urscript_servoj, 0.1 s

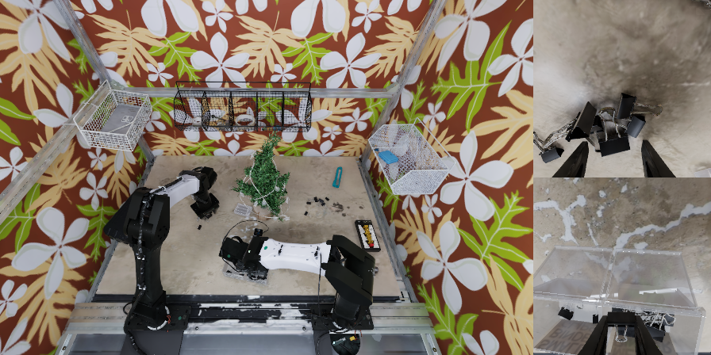R joints 68 99 66 -47 14 77, 160 -3 63, 28 7 -96, -15 -98 -11, 24. L joints -14 123 91 -58 0 -57, 388 198 19, -1 0 -100, 65 -76 0, 44. Camera -116 -51 891, 64 0 -77, 0 -100 0
servoj([1.1933, 1.7287, 1.1464, -0.8181, 0.2510, 1.3463]) # right
rq_move(189) # right
servoj([-0.2528, 2.1387, 1.5796, -1.0068, 0.0007, -0.9996]) # left
rq_move(132) # left

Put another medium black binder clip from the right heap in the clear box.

servoj([1.1859, 1.7558, 1.1231, -0.8040, 0.2466, 1.3397]) # right
rq_move(219) # right
servoj([-0.2535, 2.1380, 1.5642, -0.9913, 0.0004, -0.9988]) # left
rq_move(131) # left
